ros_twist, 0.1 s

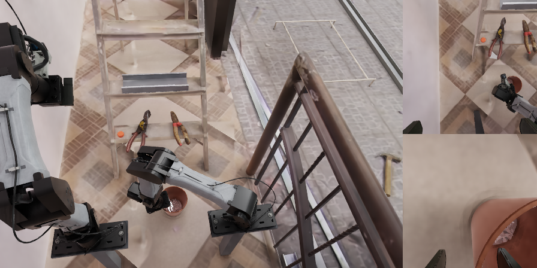R 217 31 88, 28 -14 -95, 17 -97 19, 49. L 273 270 741, 48 -2 -88, -1 -100 1, 92. Camera -255 4 1310, 55 -14 -82, -14 -99 7

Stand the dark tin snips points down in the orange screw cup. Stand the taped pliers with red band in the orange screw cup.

right_twist: {linear: {x: 0.007, y: 0.016, z: 0.036}, angular: {x: 0.03, y: -0.02, z: 0.00}}
right_gripper: {position: 0.054}
left_twist: {linear: {x: 0.008, y: -0.007, z: -0.021}, angular: {x: 0.00, y: 0.00, z: 0.00}}
left_gripper: {position: 0.092}
